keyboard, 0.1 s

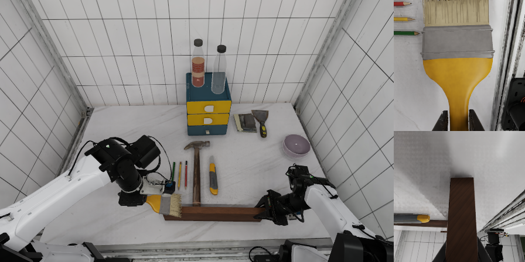R 206 741 250, -64 77 3, -2 2 -100, 22. L -172 637 262, 5 100 2, 0 2 -100, 20. Camera 805, 0 77 64, 100 0 0

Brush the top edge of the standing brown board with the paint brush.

R> f1 x22 L> d8 r1 w2 l1 x20
